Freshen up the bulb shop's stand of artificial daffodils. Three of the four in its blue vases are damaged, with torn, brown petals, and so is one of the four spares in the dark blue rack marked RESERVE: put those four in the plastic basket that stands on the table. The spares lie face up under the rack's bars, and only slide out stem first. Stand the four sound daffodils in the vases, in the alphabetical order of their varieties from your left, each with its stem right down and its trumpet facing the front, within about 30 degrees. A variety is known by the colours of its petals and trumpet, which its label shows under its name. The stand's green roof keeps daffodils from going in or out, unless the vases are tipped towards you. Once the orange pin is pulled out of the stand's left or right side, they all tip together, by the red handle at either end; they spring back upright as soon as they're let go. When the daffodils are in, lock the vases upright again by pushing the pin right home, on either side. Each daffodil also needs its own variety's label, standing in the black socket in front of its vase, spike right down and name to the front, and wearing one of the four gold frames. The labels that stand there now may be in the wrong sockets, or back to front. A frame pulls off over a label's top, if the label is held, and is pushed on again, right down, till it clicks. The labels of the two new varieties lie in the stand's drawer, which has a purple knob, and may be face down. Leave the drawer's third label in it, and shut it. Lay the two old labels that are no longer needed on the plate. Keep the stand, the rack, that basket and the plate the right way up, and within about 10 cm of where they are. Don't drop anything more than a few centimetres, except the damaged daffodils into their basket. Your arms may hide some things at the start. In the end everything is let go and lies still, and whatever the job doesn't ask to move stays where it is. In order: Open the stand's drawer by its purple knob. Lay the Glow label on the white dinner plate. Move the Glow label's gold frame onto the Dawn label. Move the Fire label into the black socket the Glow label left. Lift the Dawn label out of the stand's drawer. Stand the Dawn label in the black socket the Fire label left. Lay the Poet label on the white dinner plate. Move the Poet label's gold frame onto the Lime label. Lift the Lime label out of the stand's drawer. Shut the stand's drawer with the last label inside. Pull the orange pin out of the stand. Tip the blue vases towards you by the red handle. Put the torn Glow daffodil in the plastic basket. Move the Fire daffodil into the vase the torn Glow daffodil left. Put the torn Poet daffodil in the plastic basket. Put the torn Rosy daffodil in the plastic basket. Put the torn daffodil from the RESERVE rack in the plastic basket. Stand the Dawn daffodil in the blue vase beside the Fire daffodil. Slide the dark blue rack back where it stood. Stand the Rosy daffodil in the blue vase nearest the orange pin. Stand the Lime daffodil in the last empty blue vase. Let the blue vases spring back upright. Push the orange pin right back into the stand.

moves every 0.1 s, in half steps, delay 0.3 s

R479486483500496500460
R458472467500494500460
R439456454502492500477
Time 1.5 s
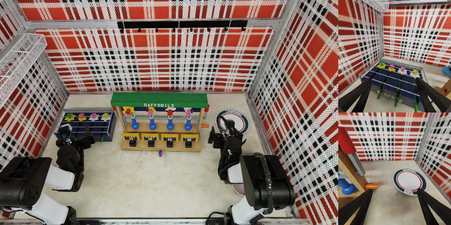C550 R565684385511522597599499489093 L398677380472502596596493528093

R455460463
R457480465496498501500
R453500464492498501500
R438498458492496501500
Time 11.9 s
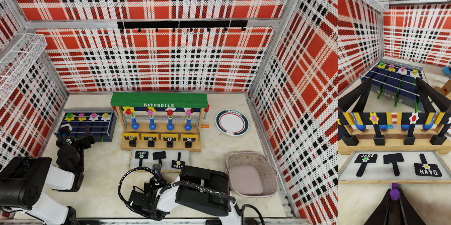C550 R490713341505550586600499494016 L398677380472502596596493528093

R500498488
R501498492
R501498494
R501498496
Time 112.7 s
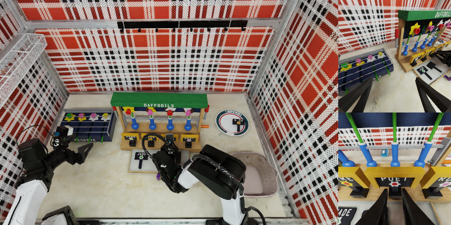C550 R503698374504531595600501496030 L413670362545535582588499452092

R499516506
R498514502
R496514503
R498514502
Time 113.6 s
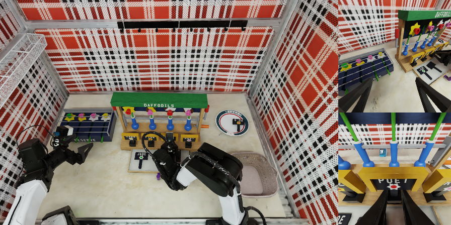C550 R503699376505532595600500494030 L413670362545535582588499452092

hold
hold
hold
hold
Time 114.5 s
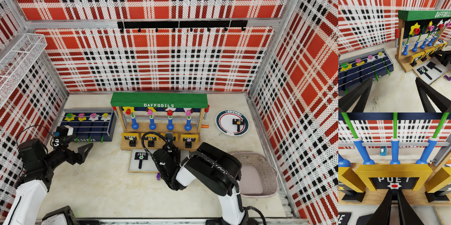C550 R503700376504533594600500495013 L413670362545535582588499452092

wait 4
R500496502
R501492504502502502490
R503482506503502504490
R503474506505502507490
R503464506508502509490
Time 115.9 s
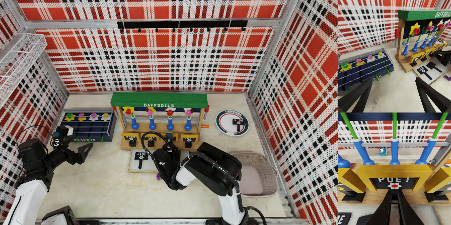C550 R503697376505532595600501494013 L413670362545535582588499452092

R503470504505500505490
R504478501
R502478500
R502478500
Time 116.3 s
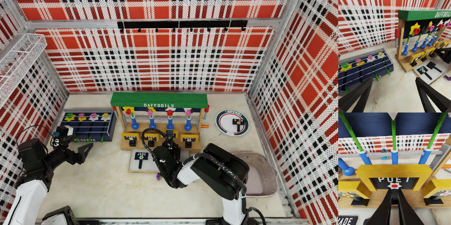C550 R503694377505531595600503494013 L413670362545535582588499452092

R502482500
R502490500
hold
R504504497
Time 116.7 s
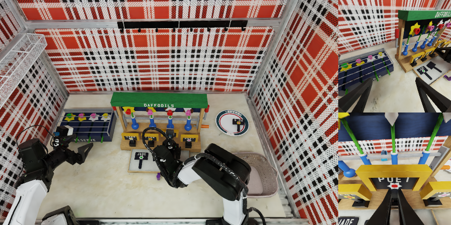C550 R503691377504529595600505494013 L413670362545535582588499452092

R502504498
hold
hold
hold
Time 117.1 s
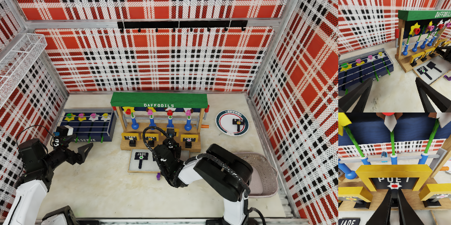C550 R503691377505529595600505494013 L413670362545535582588499452092

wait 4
R495476460 L527492514515520514500
R492456420 L553484525531538527500
R486452421500486486490 L575478532549554538500
R482466442497474472490 L585466534562560544500
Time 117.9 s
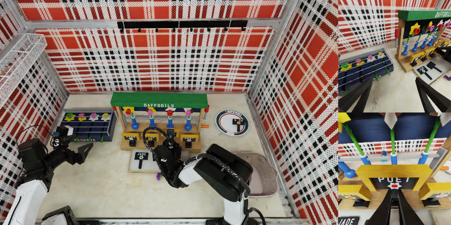C550 R504691377504530595600504494013 L413670362546535582587500451092

R488500478495462450490 L586456530573560544500
R483518495497450434490 L590454525579560543500
R471512499504440428490 L593454518582560541500
R459496499512434431490 L593458512586558540500
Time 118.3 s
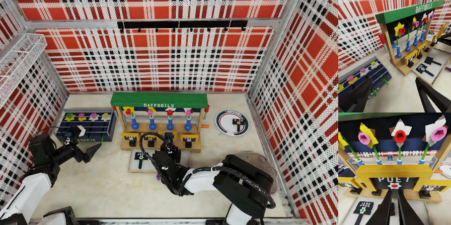C550 R500681366494527596600499506013 L425671366562529573569525432092

R450478494524430437490 L594462502587556536500
R448470491530428438490 L597466495591556531500
R451466486538430441490 L595470486592556527500
R453460484545432441490 L596472479594554524500
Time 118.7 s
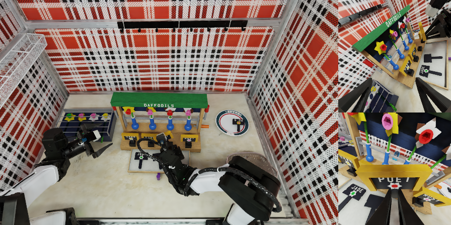C550 R497683367475530592585462536013 L442668368580517557535563431092

R455456477551434444490 L594476469595552520500
R457452475556436446490 L595478461594552516500
R460448470562438449490 L589486450589548511500
R462448466567440452490 L583490443587546507500
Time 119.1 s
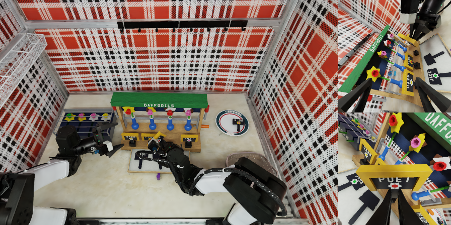C550 R494680365457526586559436549013 L455666366591509540512587452092

R467448461569444453490 L566490438565538503500
R468448459573446455490 L550494438545530500500
R472446456578448458490 L538496437524522500500
R476446453580452460490 L533504431510520500500
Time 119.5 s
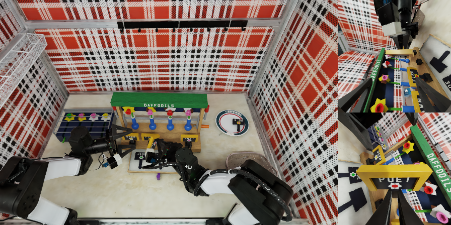C550 R490673361437515576523410537013 L470665357599502516499600491092

R479462463558464472490 L521506448504514499500
R483472474538476485490 L513502467502508500500
R487484484519486495490 L504504485
R490494492510492498490 L504506489
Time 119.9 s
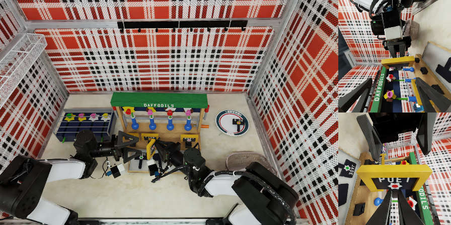C550 R488668356425505566502401510013 L474664349600501507499600499092

R493498495504494499490 L504506489
R493500497 L504506489
R496502499 L503506491
R498504500 L501504494
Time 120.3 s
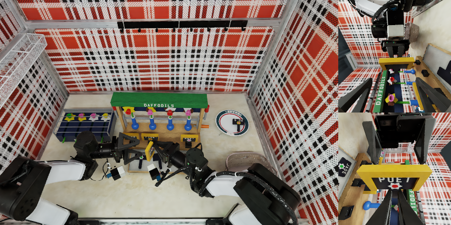C550 R487666355422502562499400502013 L474664349600501506499600500092

R498504500
R498506502
R498506502
R498504502
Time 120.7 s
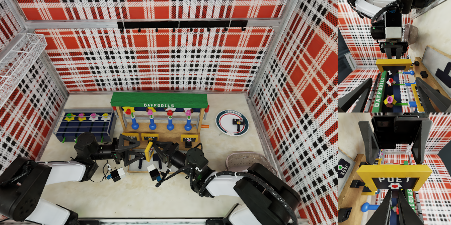C550 R487665354421501561500400501013 L475665347600501505499600499092

hold
hold
hold
hold
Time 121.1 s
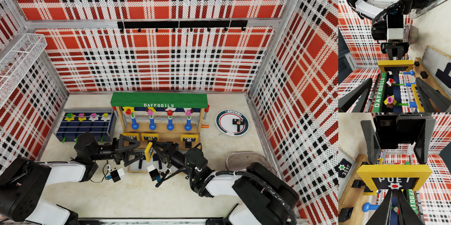C550 R487666354421502561499400502013 L475665347600501505499600500092

hold
L508502501
L514502500498504500500
L520502499500506498500
L521504502
L523504506500506500500
L524502508
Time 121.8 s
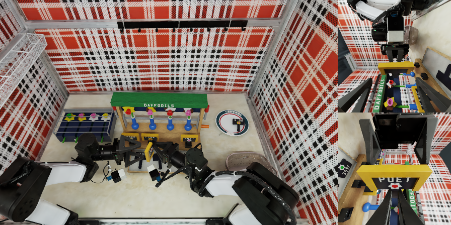C550 R487666354421502561499400502013 L476665346600501503499600499092

L524500512500504500500
L522504510500504500500
L519504513
L518502511500502500500
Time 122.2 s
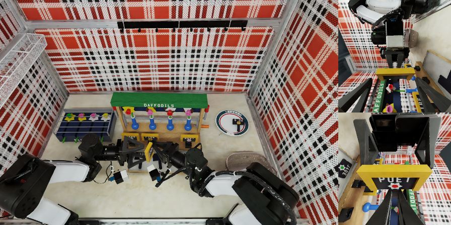C550 R487666354421502561499400502013 L480665345600500499500600499092

L520502511500504498500
L518502511
L512502512
L506498513
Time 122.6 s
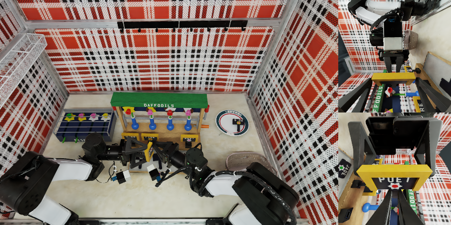C550 R487666354421502561499400502013 L482665344600500497500600499092

L506498513
L506500513
L504502510
L501502506
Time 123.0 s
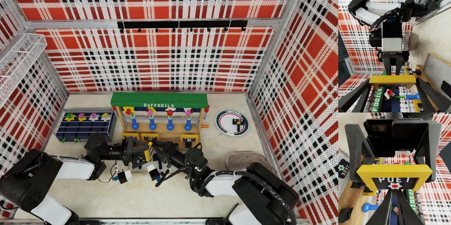C550 R487666354421502561499400502013 L483666345600500496500600499092

hold
hold
hold
hold
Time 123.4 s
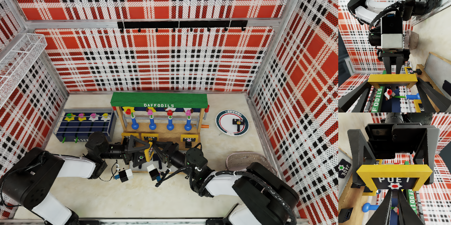C550 R487666354421502561499400502013 L484666346600499496500600499092

hold
L500500500500500502460
L500502500500500502460
L500502500500500502460
L500500500502500500460
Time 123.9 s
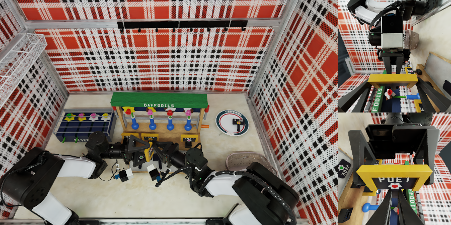C550 R487666355421502561499400502013 L484666346600499496501600499077

L500500498500500500460
L496500490
L493500483
L489500473
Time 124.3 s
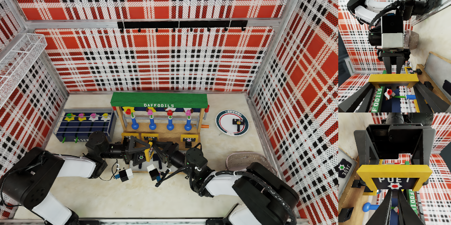C550 R487666355421502561499400502013 L484666346600500496500600499077

L486500466
L486500464
R505498503 L485502462
R509500507500506500490 L485504460
R510500508500506500490 L487504462
R509500507500506500490 L488504466
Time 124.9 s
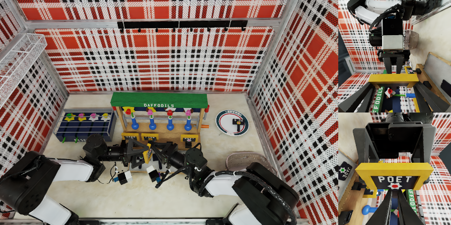C550 R485666353419502558499400502013 L482665343600500499500600499077

R507502507 L489504470
R507502505 L489504470
R504502501 L489506470
R499502496 L490504475
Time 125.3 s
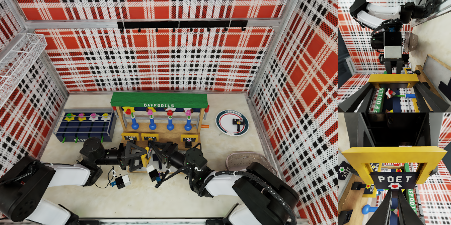C550 R486666354420501560500400502013 L481665339600500498500600499077

R495502493 L493502481
R492504491500494498490 L496500487
R492506491500494498490 L496502487
R492506491 L496502487
